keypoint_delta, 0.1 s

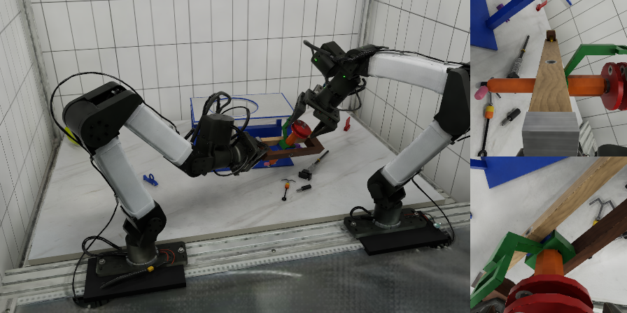R 179 485 1023, -53 83 18, 83 55 -7, 68. L 71 529 974, 71 26 66, 50 -84 -22, 24. Camera 685, 0 49 87, 100 0 0

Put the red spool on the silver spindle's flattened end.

R502497499497497504504502506 L500500500488520505512480495
